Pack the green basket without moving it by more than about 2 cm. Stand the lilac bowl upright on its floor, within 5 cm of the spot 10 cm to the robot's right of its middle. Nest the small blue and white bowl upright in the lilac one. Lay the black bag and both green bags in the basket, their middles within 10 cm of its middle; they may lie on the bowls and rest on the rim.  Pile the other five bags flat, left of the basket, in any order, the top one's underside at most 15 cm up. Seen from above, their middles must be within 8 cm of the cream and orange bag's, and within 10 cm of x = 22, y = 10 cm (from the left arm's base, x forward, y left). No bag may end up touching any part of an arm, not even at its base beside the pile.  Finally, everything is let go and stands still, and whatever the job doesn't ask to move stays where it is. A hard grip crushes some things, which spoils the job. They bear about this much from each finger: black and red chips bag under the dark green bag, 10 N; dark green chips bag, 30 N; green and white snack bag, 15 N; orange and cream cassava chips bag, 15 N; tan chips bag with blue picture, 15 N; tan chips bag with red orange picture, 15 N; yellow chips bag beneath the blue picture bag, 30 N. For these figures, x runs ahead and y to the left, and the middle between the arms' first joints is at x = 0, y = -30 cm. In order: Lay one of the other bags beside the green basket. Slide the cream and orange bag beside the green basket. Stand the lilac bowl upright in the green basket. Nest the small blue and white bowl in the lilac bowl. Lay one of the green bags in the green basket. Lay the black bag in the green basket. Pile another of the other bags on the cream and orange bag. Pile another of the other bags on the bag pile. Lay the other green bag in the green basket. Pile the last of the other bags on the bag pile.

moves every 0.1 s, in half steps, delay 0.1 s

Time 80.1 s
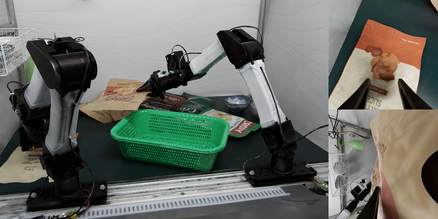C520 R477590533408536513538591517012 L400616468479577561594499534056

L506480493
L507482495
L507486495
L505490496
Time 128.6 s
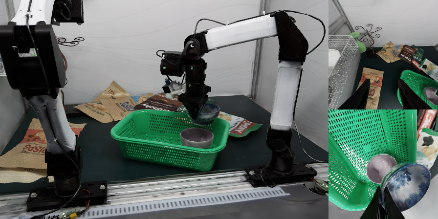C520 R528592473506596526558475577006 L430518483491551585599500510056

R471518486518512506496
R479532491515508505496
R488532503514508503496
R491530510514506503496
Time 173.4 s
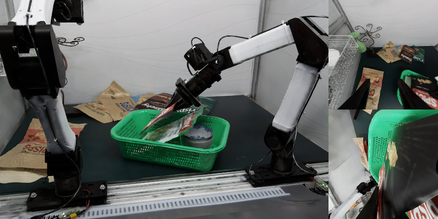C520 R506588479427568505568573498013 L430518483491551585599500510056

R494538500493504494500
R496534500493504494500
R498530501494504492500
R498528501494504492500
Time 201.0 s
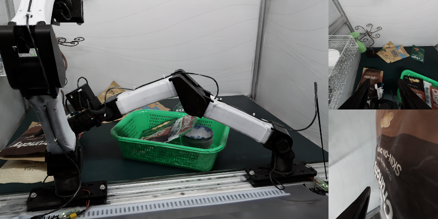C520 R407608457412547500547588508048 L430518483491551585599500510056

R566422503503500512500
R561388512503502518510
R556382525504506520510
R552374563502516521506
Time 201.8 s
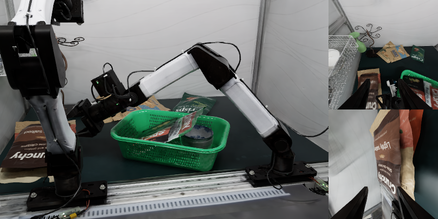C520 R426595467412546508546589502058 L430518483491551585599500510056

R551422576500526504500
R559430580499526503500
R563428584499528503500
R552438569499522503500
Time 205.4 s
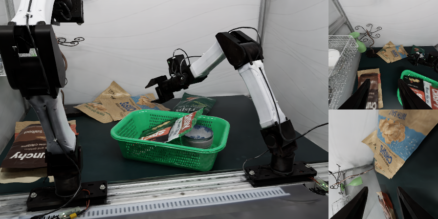C520 R488599552428547552535588469058 L430518483491551585599500510056

R538508556510502502500
R536510556510502502500
R539514564510502502500
R535512553509502501500
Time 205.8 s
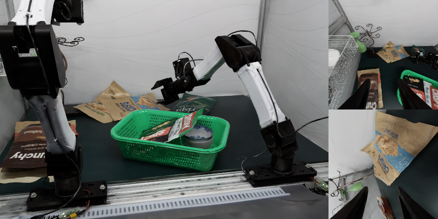C520 R494603561430546554534589468058 L430518483491551585599500510056

R529520538507502501500
R517520525510500502500
R511522521510498502500
R514520523510498502500
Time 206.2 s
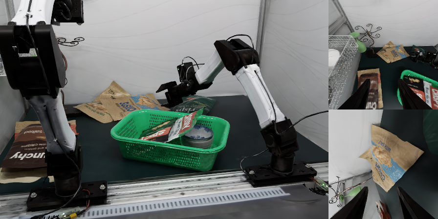C520 R498609567431546555533588467058 L430518483491551585599500510056

R513512521509500501500
R509502518510500502500
R505498513512498502500
R505500511512498502500
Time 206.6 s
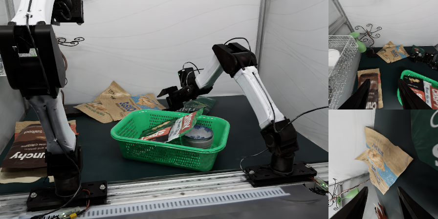C520 R499614568431547556533588466058 L430518483491551585599500510056

R504504509509498501500
R506506508509498501500
R508504508509498501500
R508498508509498501500
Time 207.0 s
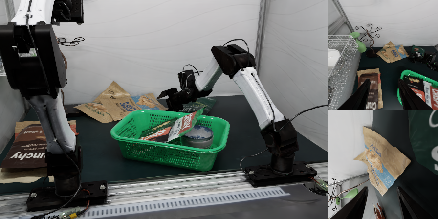C520 R499617569431546556533589467058 L430518483491551585599500510056

R508494508507498501500
R507492506507500501500
R507492506507500501500
R509494505506500500500
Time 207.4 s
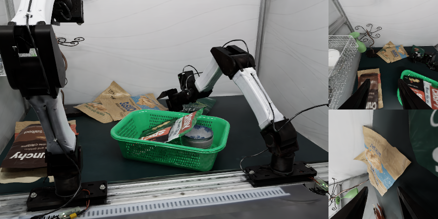C520 R499617569430545556532589468058 L430518483491551585599500510056

R509496505
R509496505
R509496505
R509496505
R509496505
R509496505
R509496505
R508496503
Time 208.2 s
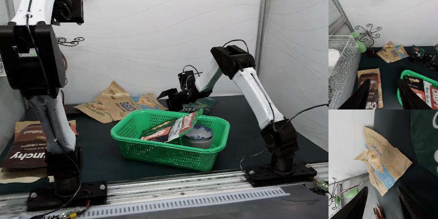C520 R499617569430545556532589469058 L430518483491551585599500510056

R504498500
hold
hold
R501502497
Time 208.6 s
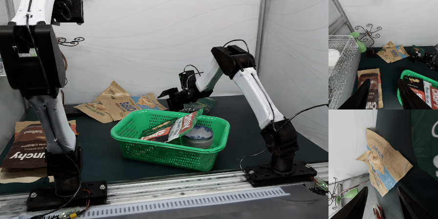C520 R500616570431544557532590470058 L430518483491551585599500510056

R500502496
R501502497
R501502497
R501502497
R501502497
R501502497
R501502497
R501502497
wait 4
R499504498
R500510500
R500512500
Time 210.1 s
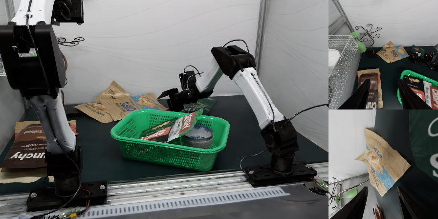C520 R500617570431544557533590470058 L430518483491551585599500510056

R500516500
R500524500
R499528498
R499532498
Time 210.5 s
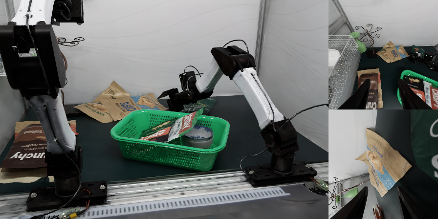C520 R500617570430543557532590471058 L430518483491551585599500510056

R499530498
R500526500
R499526498
R499528498
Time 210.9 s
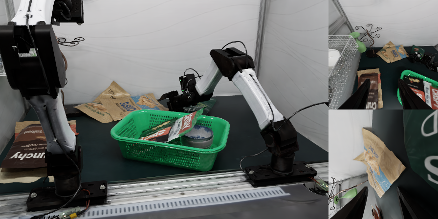C520 R500620570430543557532590471058 L430518483491551585599500510056

R501528497
R501534497
R502540495
R502542495
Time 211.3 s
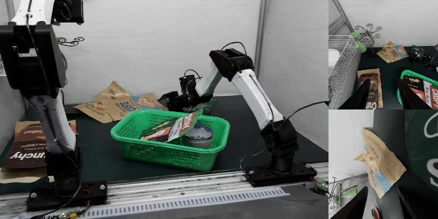C520 R500620571430541558531591473058 L430518483491551585599500510056

R500500500500500500500
R500500500
hold
hold
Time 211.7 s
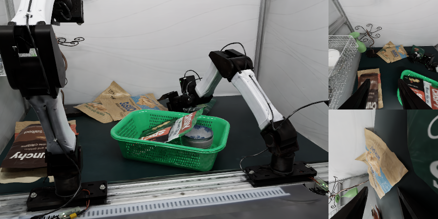C520 R499620571430540559530592474058 L430518483491551585599500510056

R498506501
R495512504
R492516506
R490520506
R487520510
R484522509
R482524509
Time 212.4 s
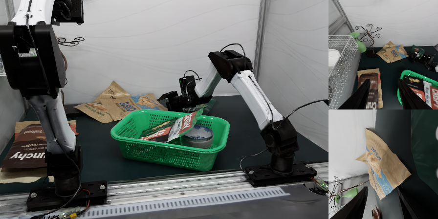C520 R499620572429539559530592475058 L430518483491551585599500510056

R485524506
R485524506
R483526507
R482526508495500498500
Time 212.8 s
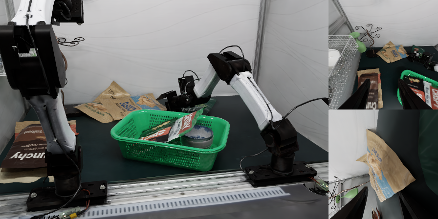C520 R498620574429538559529593476058 L430518483491551585599500510056

R483526505495502498500
R481524501494502496500
R477524503492502497500
R476522504492500497500
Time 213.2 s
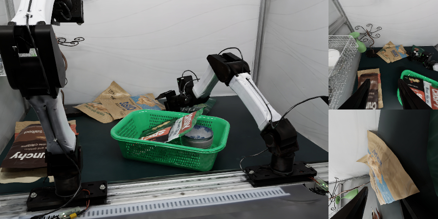C520 R496620576429537560529593477058 L430518483491551585599500510056

R474522504492500497500
R477522501492500497500
R477520501492502497500
R475520502492502497500
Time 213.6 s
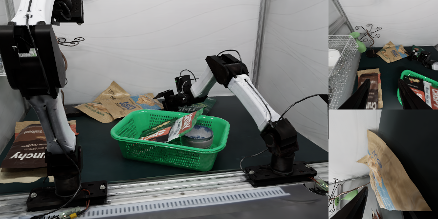C520 R494620578429538560529593477058 L430518483491551585599500510056

R474518504492502497500
R474516504493500499500
R476516504493500499500
R478516500493500499500
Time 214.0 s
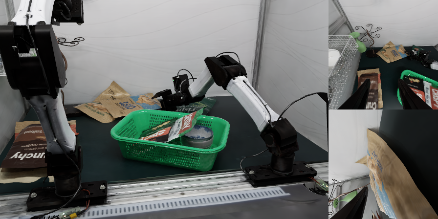C520 R492620580429538559530592476058 L430518483491551585599500510056

R481516497493502499500
R484510493498500501495
R484504493503500501495
R484496493506500504494
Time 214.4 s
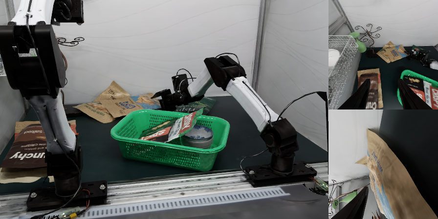C520 R491620580429538559530592476055 L430518483491551585599500510056

R484492493509498505494
R487492495509498505494
R485484495510498504494
R485480495513498505494
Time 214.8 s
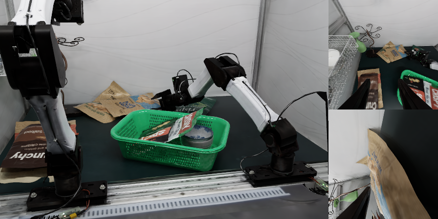C520 R491619580429536560529593478047 L430518483491551585599500510056

R485476495516496507494
R485470495516496507494
R485466495518496508494
R485464495518496508500
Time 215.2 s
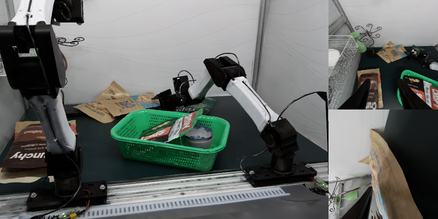C520 R491618580428532562528594482039 L430518483491551585599500510056

R486460497518496508500
R486456497518496508500
R486454497521496509500
R487456495518496508500
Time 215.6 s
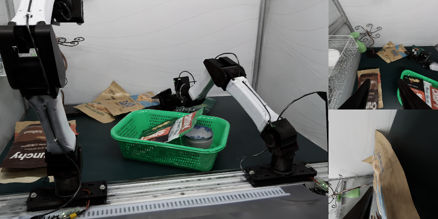C520 R491616580427527563526596488036 L430518483491551585599500510056

R487460495516496507500
R485464495511496506500
R486468497509496505500
R486468497509496505500
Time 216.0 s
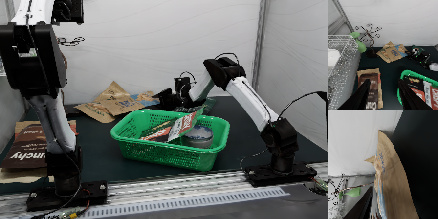C520 R491615580427524564525597492036 L430518483491551585599500510056

R488470496508496503500
R488470496508496503500
R488472496506496504500
R488472496506496504500
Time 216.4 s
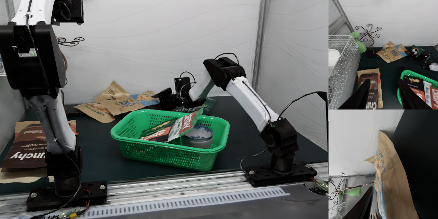C520 R491615580427524564525597493036 L430518483491551585599500510056

R488472496506498504481
R488472496506498504481
R488472496506498504490
R488472496506498504500
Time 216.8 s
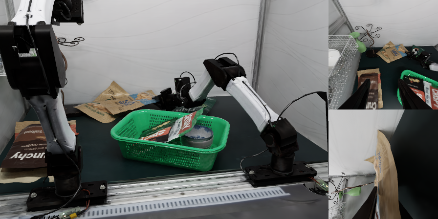C520 R491615580426524563525597493019 L430518483491551585599500510056

R488472496506498504500
R488472496506498504500
R488472498506498504500
R490476498506498504500
R496478500
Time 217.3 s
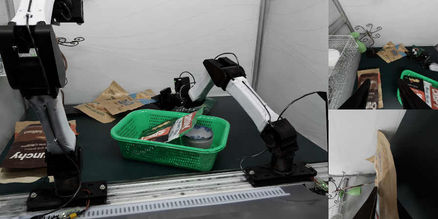C520 R490614580426522563524597494019 L430518483491551585599500510056

R498480501
R498484501
R498486501
R498486501
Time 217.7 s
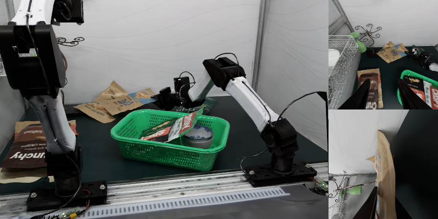C520 R490613580426521563523597495019 L430518483491551585599500510056

R498486501
R498486501501500502506
R498486501500500500506
R498486501
R498488501
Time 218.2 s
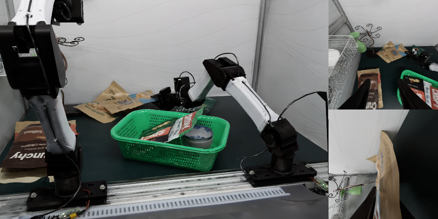C520 R490613580426521563523597495024 L430518483491551585599500510056

R498486501
R498488501
R498488501500500500492
R498486501500500500492
R498486501500500500495
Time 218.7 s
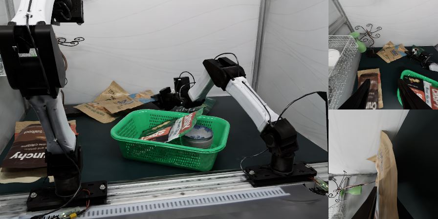C520 R490613580426521563523597495020 L430518483491551585599500510056

R499486503
R498486501
R498488501
R498486501
R499486503
R498486501
R498486501
R501488502
R498486501
R498486501
R498486501
R498486501
R501488502
R498488501
R498488501
R500490500
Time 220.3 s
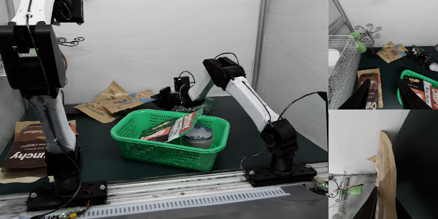C520 R490612580426521563523597495018 L430518483491551585599500510056

R501492502
R501492502
R501492502
R501492502
R492482480
R484470457
R477452438
R473436433
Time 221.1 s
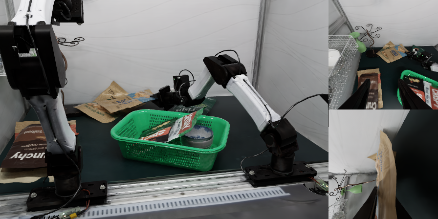C520 R488610575425522562524597494018 L430518483491551585599500510056

R477412449
R486398467502502504500
R481418469499500503500
R472448459496496500500
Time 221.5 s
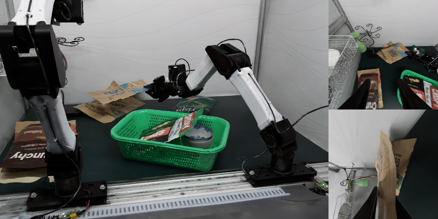C520 R482596566423519561523597498018 L430518483491551585599500510056

R459482448492494497500
R465512458489494494500
R465514456489494494500
R466504455491494495500
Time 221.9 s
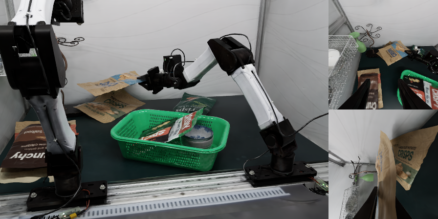C520 R475584558419517557522598502018 L430518483491551585599500510056

R460488450494492496500
R465484458495494498500
R459486454497490497500
R458488455497490497500
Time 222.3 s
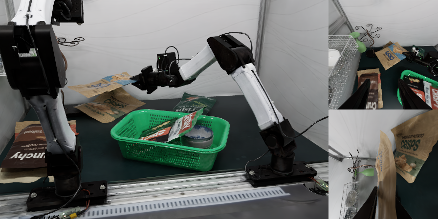C520 R468582550416519551523597501018 L430518483491551585599500510056

R451484449497486497500
R457480459500488500500
R453476454501484502500
R450478452503480501500
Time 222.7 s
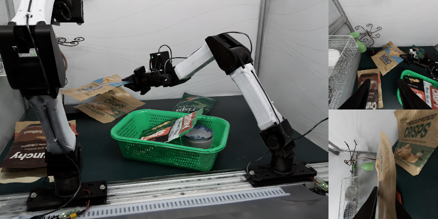C520 R461581541414522545525597501018 L430518483491551585599500510056

R441482442502474499500
R452488451502478499500
R448506448501474497500
R447524446500470496500
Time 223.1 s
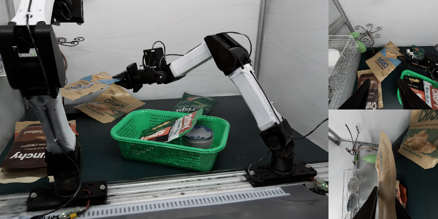C520 R453576533409520536523597506018 L430518483491551585599500510056

R442532444500466494500
R435548438498462494500
R431570433495460489500
R434584434495460487500
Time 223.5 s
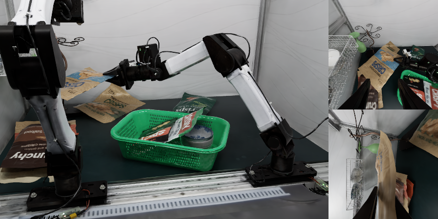C520 R444571524404517521519597512018 L430518483491551585599500510056

R433580432495462487500
R435572432495462489500
R434566430495464489500
R452562446495472489500
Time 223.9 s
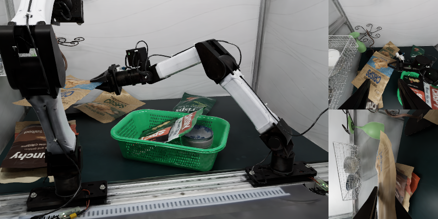C520 R434575513402518503519597516018 L430518483491551585599500510056

R453570448495472489500
R450574447495472487500
R442578444495472489500
R457580453495476487500
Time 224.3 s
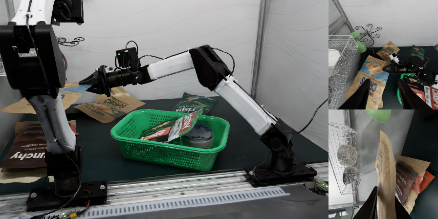C520 R426575504402518490516597520018 L430518483491551585599500510056

R466592460494482485500
R473598477494486485500
R476598488495490487500
R481594491495492489500
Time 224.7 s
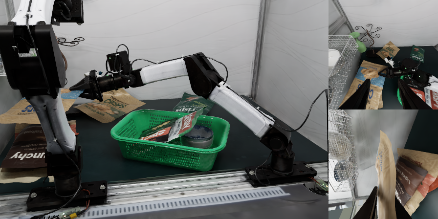C520 R420578498404519481515597521018 L430518483491551585599500510056

R485592491494494490500
R488584492494496492500
R488578496495496493500
R488574498498498494500
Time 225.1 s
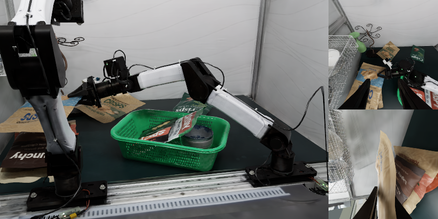C520 R418584496405522479517596520018 L430518483491551585599500510056

R488572498498498494500
R488570498
R488568498
R489562500
